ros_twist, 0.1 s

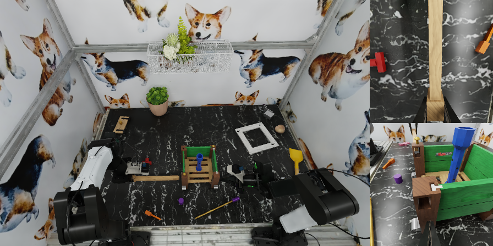R 222 -107 72, 19 93 -31, 98 -20 1, 0. L 224 289 113, -1 -25 -97, -100 2 1, 18. Camera -130 61 891, 64 -1 -76, -3 -100 -1

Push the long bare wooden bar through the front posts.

right_twist: {linear: {x: 0.000, y: 0.000, z: 0.000}, angular: {x: 0.00, y: 0.00, z: 0.00}}
right_gripper: {position: 0.000}
left_twist: {linear: {x: 0.000, y: 0.000, z: 0.000}, angular: {x: 0.00, y: 0.00, z: 0.00}}
left_gripper: {position: 0.000}
